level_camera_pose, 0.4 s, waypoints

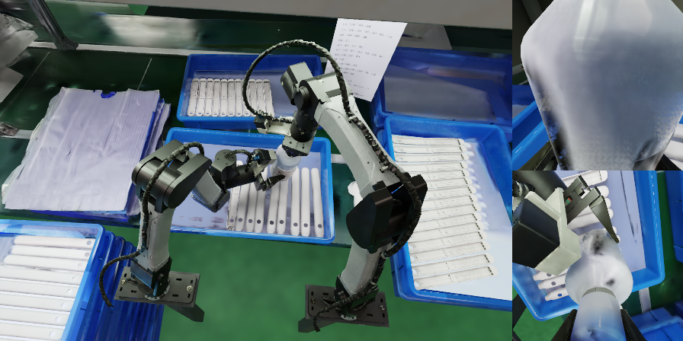R 107 617 456, -8 98 19, 34 -15 93, 37. L 83 736 480, 93 8 35, 33 20 -92, 70. Camera 874, 1 85 53, 100 -2 0
R527654364492598519534485593037 L521684370593508535533520408070

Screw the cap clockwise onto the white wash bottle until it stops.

R526657365491598518538487591000 L521684370593508535533520408030
